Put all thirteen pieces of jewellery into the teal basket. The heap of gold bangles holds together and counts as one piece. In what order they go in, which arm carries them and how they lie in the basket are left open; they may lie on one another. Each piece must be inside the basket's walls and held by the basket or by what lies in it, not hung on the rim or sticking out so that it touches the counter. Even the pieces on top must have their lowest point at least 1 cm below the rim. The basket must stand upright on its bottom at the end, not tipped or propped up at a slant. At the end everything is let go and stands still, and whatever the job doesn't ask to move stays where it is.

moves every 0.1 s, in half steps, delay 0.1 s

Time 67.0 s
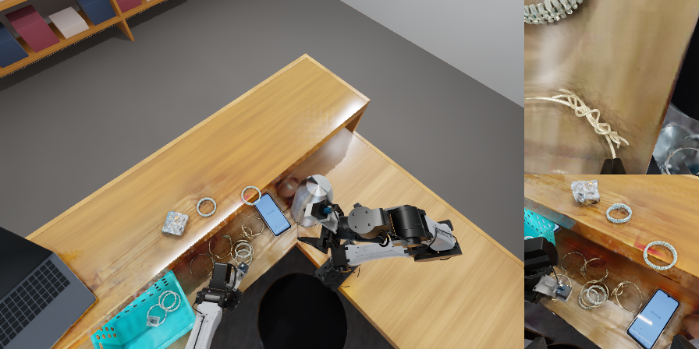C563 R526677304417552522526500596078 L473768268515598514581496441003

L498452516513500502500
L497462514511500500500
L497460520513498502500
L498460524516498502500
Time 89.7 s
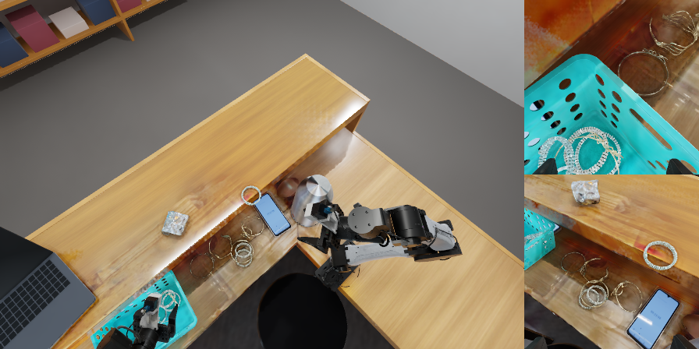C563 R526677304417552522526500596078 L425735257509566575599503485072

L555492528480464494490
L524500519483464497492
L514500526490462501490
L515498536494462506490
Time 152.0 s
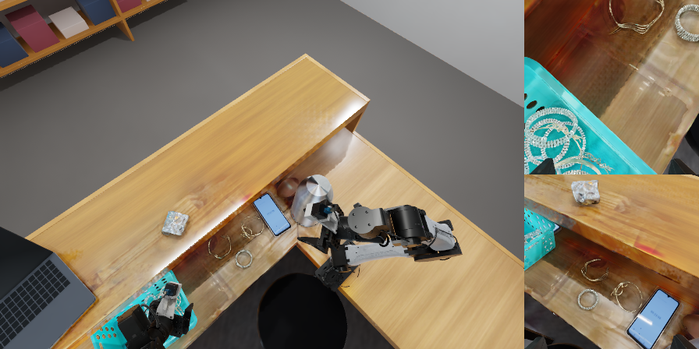C563 R526677304417552522526500596078 L437735259515582556597498477077

L524484530494472506500
L518486538498470507505
L519490546498470507505
L540494559498476507500
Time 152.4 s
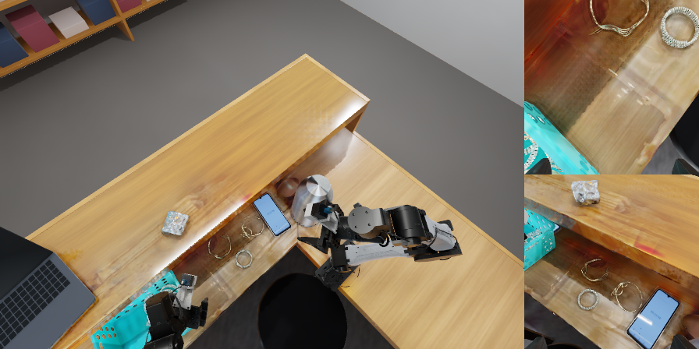C563 R526677304417552522526500596078 L447736262512586550598497482081

L522488548501478507500
L519490551504474507506
L525494554504474507506
L543500564504476507500
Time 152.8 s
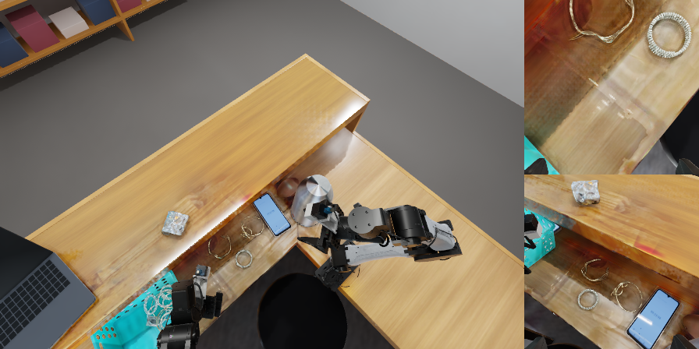C563 R526677304417552522526500596078 L456739267509588546599497486086

L528494554506478506500
L523494555507476507500
L527494560507476507500
L544500569506478506500
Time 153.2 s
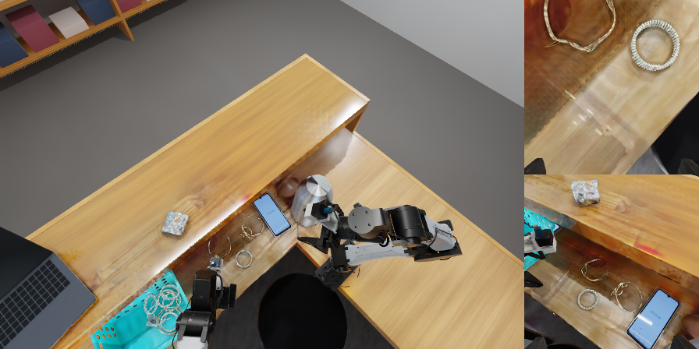C563 R526677304417552522526500596078 L465743273507590543599498489088

L529498556507480504500
L526500556507478504500
L526502558507478504500
L534506564506480506500
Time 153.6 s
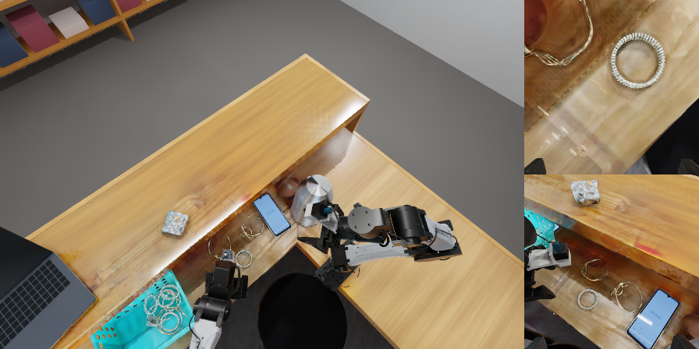C563 R526677304417552522526500596078 L473747279505591541600498493088

L533506557504482504500
L518504550507482504500
L505500545507484504500
L501502541507486504500
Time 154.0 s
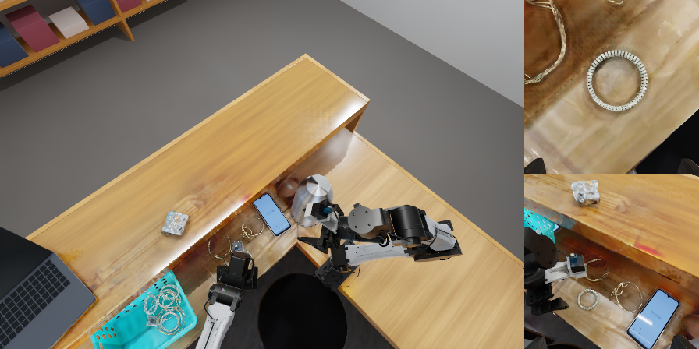C563 R526677304417552522526500596078 L480751284503592538600498496088

L499500537507486504500
L500498534508488506500
L500496534508490506500
L498494535508490506500
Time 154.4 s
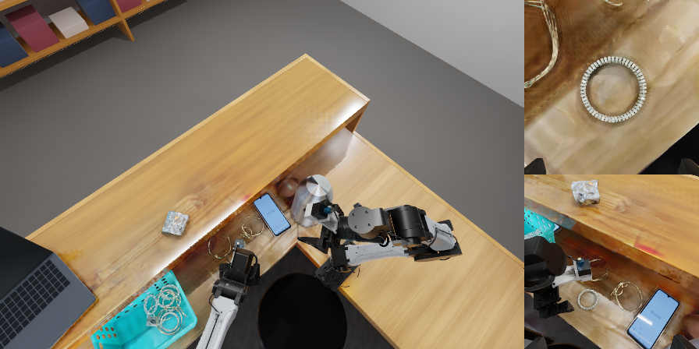C563 R526677304417552522526500596078 L481754286502593537600498499088

L498494535508490506500
L498494533508490506500
L497490528508490506500
L494488525508490506500
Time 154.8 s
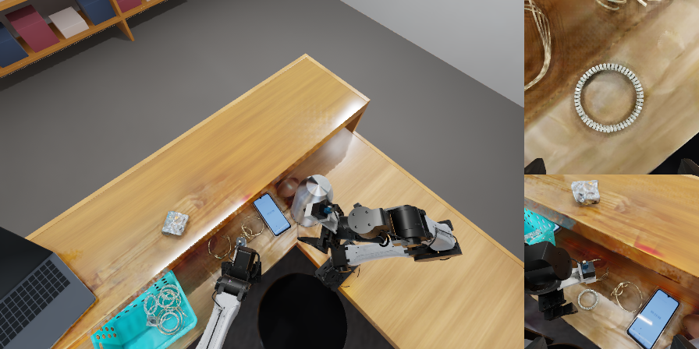C563 R526677304417552522526500596078 L482756288502593537600498500088

L490484524508492506500
L490484524508492506500
L490484524508492506500
L491486523508492506500
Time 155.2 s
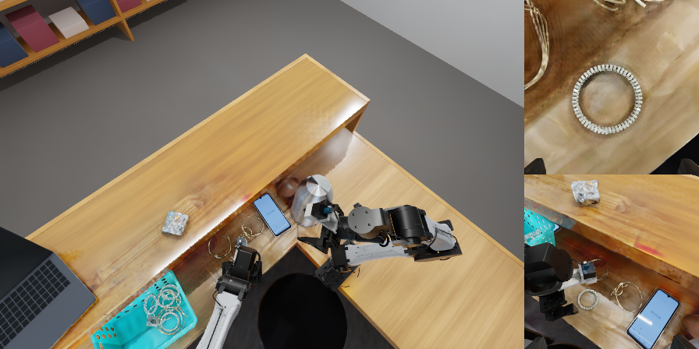C563 R526677304417552522526500596078 L483756289501593537600498501088

L490488518507494504500
L493494510504496504500
L496498504
hold
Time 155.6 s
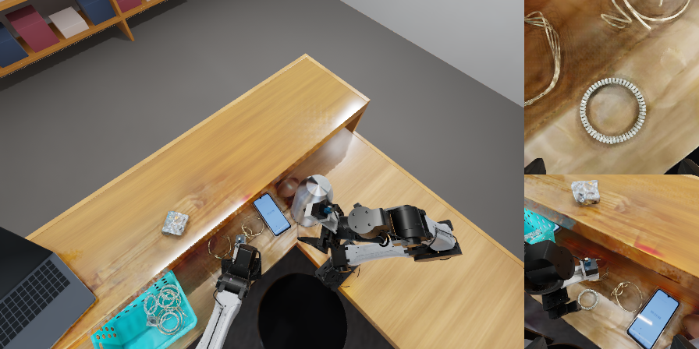C563 R526677304417552522526500596078 L482754291498592540600501503088

hold
hold
hold
L503522509
L504546518
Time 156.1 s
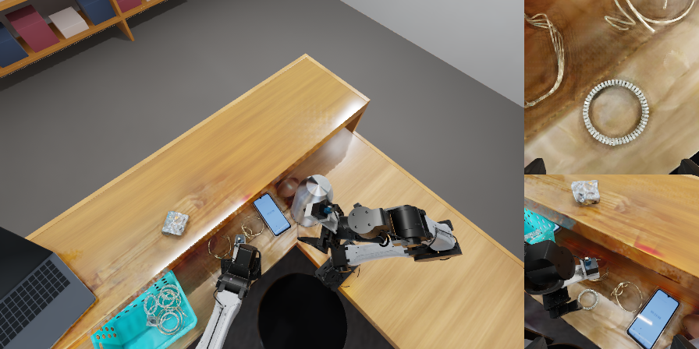C563 R526677304417552522526500596078 L481754291497591540600501504088

L502568528
L501578530
L500566525
L498552521
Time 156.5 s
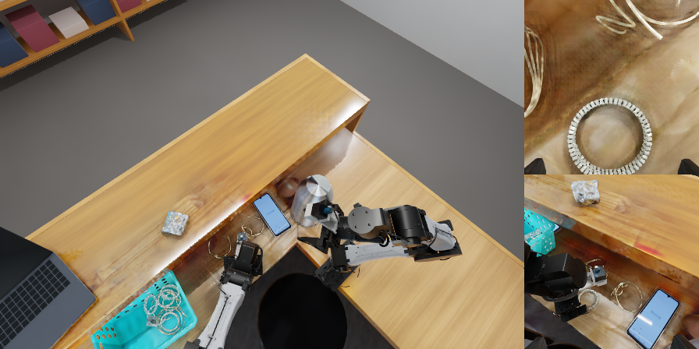C563 R526677304417552522526500596078 L483764296497592539600502504088

L496536513
L494528508
L493520501500502497495
L492516497499502499495
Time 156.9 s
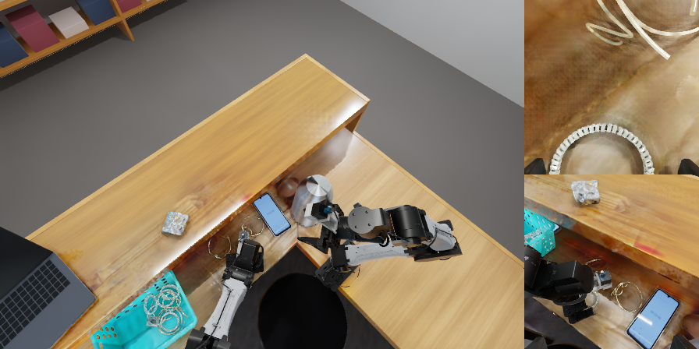C563 R526677304417552522526500596078 L483769299498591541600501504087

L490514493496502499490
L492516489496502499490
L492516486494502500490
L493516487494502500490
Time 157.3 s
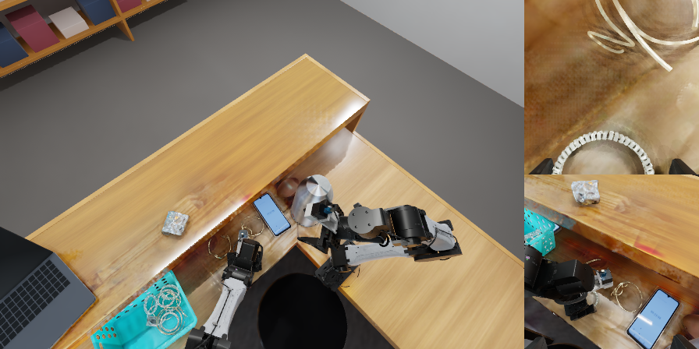C563 R526677304417552522526500596078 L483769300498590543600500504075

L495514486494502500490
L497510489496502499490
L500508492496502499490
L500504494499502499490
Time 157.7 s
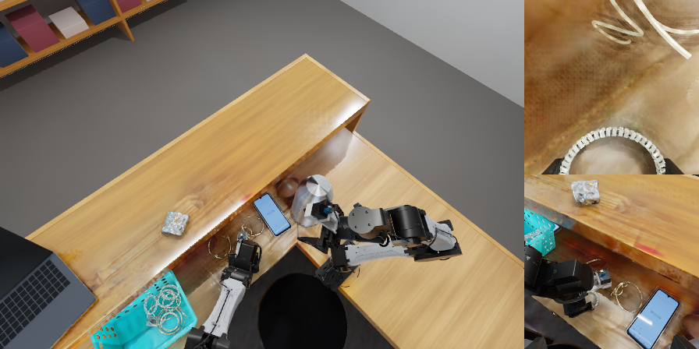C563 R526677304417552522526500596078 L482770299498591541600501504063

L499504496497502500495
L499504496497500500495
L499484496497500500495
L499466496497500500505
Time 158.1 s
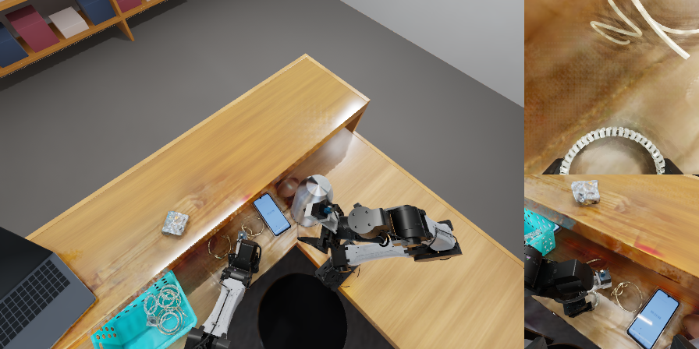C563 R526677304417552522526500596078 L482770299498591541600500503062

L499440496
L499414499
L500416503
L503424511510500499500
L504440513510498499500
